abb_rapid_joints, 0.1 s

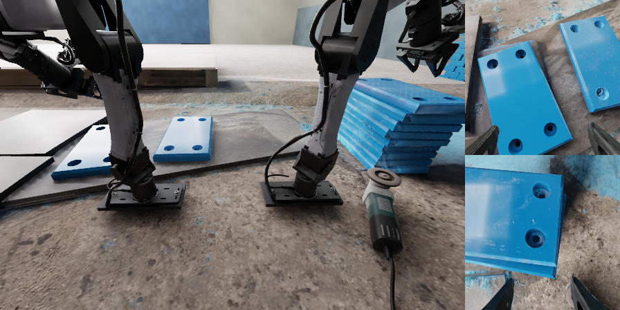R joints -62 86 106 -75 12 17, 139 -556 332, 10 -60 -79, -99 -15 -2, 57. L joints 67 80 78 -79 43 74, 205 422 239, 67 -14 -73, -19 -98 2, 91. Camera -416 4 419, 84 -4 -54, -4 -100 1
T_ROB_R: MoveAbsJ [-61.7,86.5,106.4,-74.6,11.6,16.7], vmax, fine, tool0;
T_ROB_R: g_MoveTo 56.9;
T_ROB_L: MoveAbsJ [67.2,80.2,78.4,-78.6,42.9,74.0], vmax, fine, tool0;
T_ROB_L: g_MoveTo 91.3;

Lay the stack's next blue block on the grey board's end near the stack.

T_ROB_R: MoveAbsJ [-61.6,87.2,104.8,-73.7,12.6,17.2], vmax, fine, tool0;
T_ROB_R: g_MoveTo 56.7;
T_ROB_L: g_MoveTo 91.8;
